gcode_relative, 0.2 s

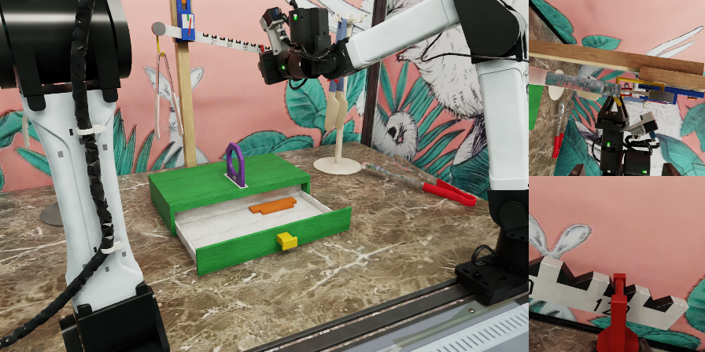R 531 -90 304, 99 8 -11, 10 -98 19, 22. L 437 231 361, 58 -80 -19, 19 -9 98, 48. Camera -320 291 410, 84 -37 -38, -40 -91 0

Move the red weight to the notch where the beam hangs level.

T1 G91 G1 X0.8 Y-1.1 Z0.0 A-1.1 B0.6 C-0.1 S0.0
T2 G91 G1 X0.0 Y0.0 Z0.0 A0.0 B0.0 C0.0 S47.2
